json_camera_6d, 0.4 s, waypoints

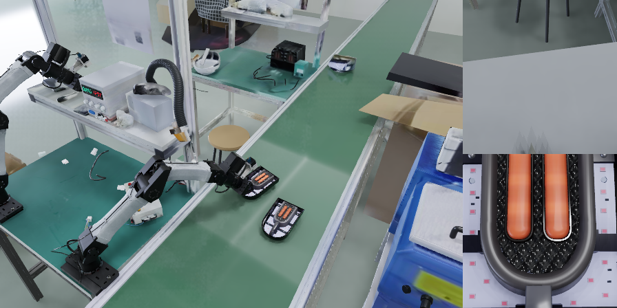R 68 138 1424, 53 28 80, 65 47 -60, 48. L -622 -290 1454, 47 24 85, 75 40 -52, 46. Camera 1018, 1 -80 -60
{"right": {"position": [0.068, 0.138, 1.424], "rotation": [0.542, -0.838, -0.065, 0.651, 0.467, -0.599], "gripper": 0.048}, "left": {"position": [-0.622, -0.290, 1.454], "rotation": [0.471, -0.882, -0.008, 0.750, 0.405, -0.524], "gripper": 0.046}}

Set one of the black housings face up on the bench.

{"right": {"position": [0.073, 0.149, 1.436], "rotation": [0.544, -0.837, -0.060, 0.650, 0.466, -0.601], "gripper": 0.048}, "left": {"position": [-0.633, -0.333, 1.406], "rotation": [0.383, -0.911, -0.154, 0.748, 0.404, -0.526], "gripper": 0.048}}
